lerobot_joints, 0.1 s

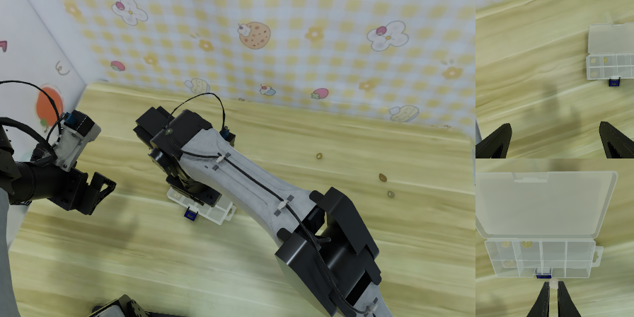R joints 54 132 117 -74 -1 77, 266 136 71, 0 2 -100, -39 -92 -2, 10. L joints 37 74 64 -65 24 56, 250 329 169, 43 -19 -88, -39 -92 1, 91. Camera 61 10 723, 40 9 -91, 11 -99 -5
{"right_j1.pos": 53.8, "right_j2.pos": 131.5, "right_j3.pos": 116.8, "right_j4.pos": -74.1, "right_j5.pos": -0.7, "right_j6.pos": 76.8, "right_grip.pos": 11, "left_j1.pos": 36.6, "left_j2.pos": 74.5, "left_j3.pos": 64.0, "left_j4.pos": -64.6, "left_j5.pos": 24.0, "left_j6.pos": 55.7, "left_grip.pos": 99}

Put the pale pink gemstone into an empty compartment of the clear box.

{"right_j1.pos": 55.8, "right_j2.pos": 138.0, "right_j3.pos": 127.9, "right_j4.pos": -78.0, "right_j5.pos": -0.3, "right_j6.pos": 78.4, "right_grip.pos": 0, "left_j1.pos": 36.6, "left_j2.pos": 74.5, "left_j3.pos": 64.0, "left_j4.pos": -64.6, "left_j5.pos": 24.0, "left_j6.pos": 55.7, "left_grip.pos": 100}
